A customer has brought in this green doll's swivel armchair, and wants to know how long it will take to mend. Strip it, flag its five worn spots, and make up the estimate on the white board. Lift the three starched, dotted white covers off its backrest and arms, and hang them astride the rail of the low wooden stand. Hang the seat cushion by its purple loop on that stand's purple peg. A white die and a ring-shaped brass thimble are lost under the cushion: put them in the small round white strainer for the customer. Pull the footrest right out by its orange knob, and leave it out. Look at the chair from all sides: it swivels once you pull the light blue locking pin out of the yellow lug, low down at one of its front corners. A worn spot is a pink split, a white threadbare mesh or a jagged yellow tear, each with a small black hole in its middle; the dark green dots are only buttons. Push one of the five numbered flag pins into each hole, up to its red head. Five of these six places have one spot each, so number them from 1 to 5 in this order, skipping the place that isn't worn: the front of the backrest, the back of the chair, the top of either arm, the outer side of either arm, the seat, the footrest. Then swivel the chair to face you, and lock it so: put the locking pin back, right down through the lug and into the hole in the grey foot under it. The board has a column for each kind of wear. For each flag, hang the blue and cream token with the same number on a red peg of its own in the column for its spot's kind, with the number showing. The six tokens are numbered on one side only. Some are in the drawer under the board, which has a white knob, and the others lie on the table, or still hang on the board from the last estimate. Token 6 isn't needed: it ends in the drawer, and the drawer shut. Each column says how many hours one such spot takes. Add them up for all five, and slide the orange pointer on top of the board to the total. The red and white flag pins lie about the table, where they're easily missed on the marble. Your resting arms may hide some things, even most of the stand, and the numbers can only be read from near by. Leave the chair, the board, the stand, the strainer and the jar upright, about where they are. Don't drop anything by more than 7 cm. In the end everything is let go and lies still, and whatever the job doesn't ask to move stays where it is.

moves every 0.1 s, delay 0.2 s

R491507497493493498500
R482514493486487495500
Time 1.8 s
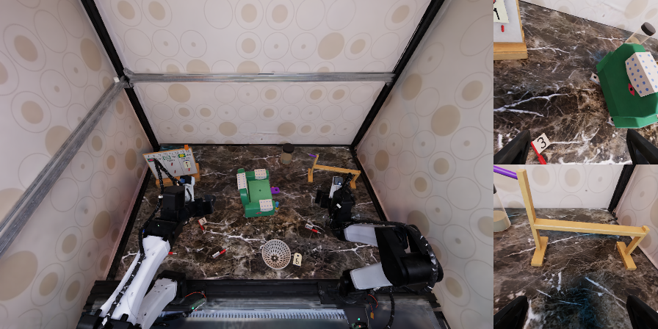C551 R596703376523537590597489480095 L458681351531561573593465490096

R465509491481476493500
R451498492480468491500
R439485494482460492500
R434482493482457492500
R432484489481454493500
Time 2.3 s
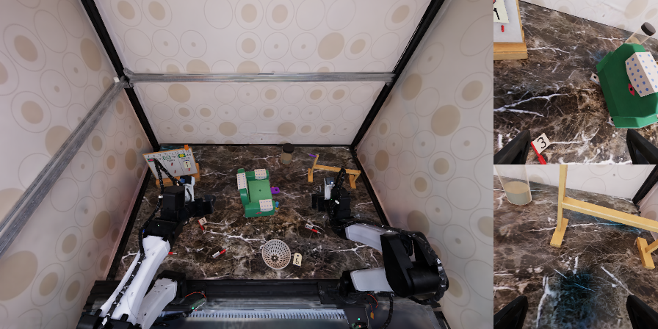C551 R585703374504552586598480508095 L458681351531561573593465490096

R431484487482453494500
R430483485483452496500
R430485483483452497500
R429487481484451499500
R429485480485451501500
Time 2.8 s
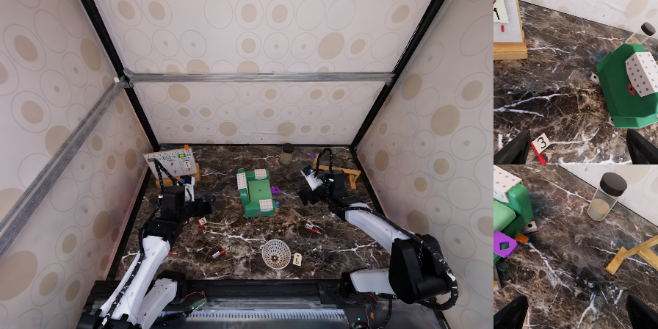C551 R561692375465565567577479560095 L458681351531561573593465490096

R429481479486451505500
R429478479487451507500
R432477479488454510500
R434477479488457512500
R441479479489462512500
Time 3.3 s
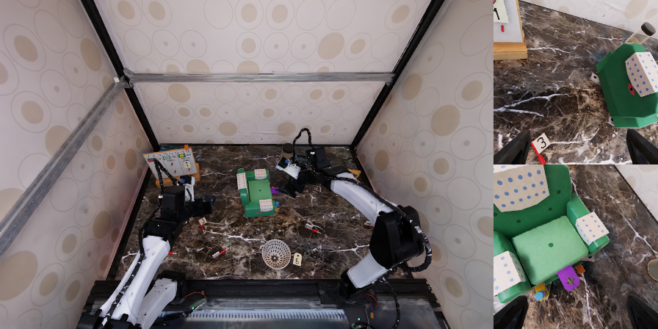C551 R535683377435570530532490594095 L458681351531561573593465490096

R446480481490466513500
R456484483491473511500
R465486486492479510500
R476491489493486507500
R483494492495491505500
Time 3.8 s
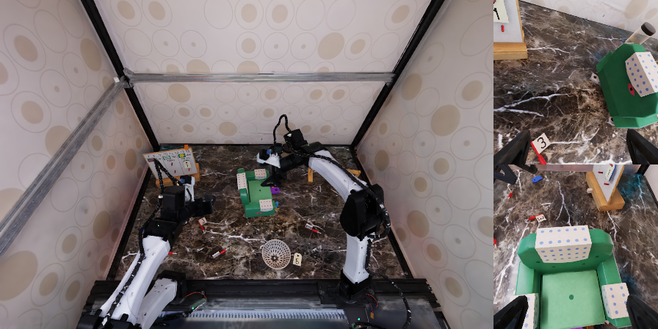C551 R514677378421562499496497600095 L458681351531561573593465490096

R490496491495494503500
R493497491496496503500
R494498491496496502500
R495499491496497502500
R495499491496497502500
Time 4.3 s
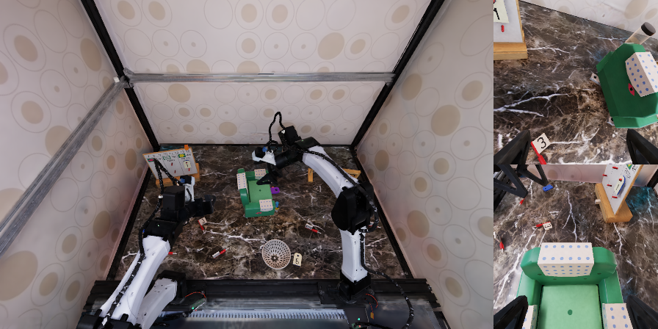C551 R511675379420560495491497600095 L458681351531561573593465490096

R495499491496497502500
R495499492496497502500
R497500495497498501500
R499500498
hold
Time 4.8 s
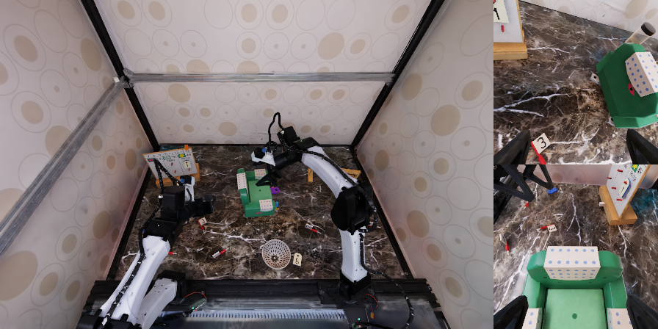C551 R510675376419558491489500599095 L458681351531561573593465490096

hold
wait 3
R495503500500501501500
R490507499
R485510498500501502500
R482511497
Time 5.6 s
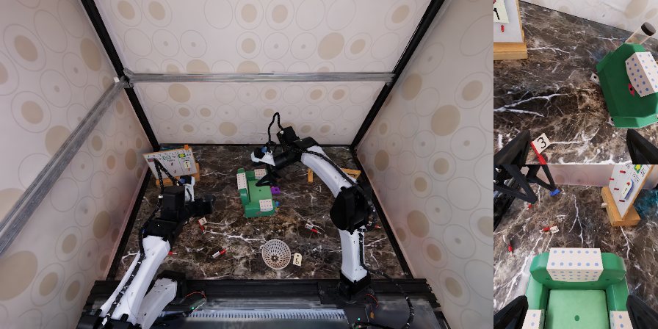C551 R509675376419558490488501599095 L458681351531561573593465490096

R487507499501501502500
R489504501501502503500
R491505502501502503500
R491504501500502502500
R491500500501502502500
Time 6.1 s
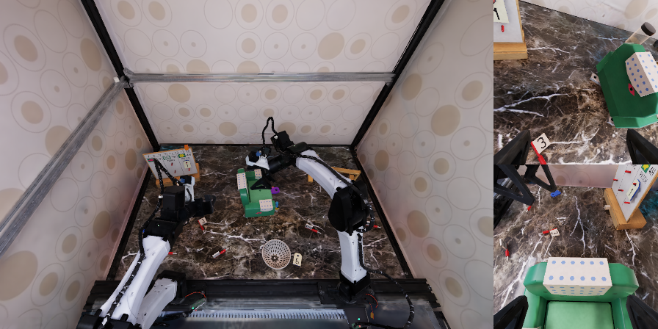C551 R504680375418557489488502599095 L458681351531561573593465490096

R491501500
R492503500
R492503500
R493503500
R496504500
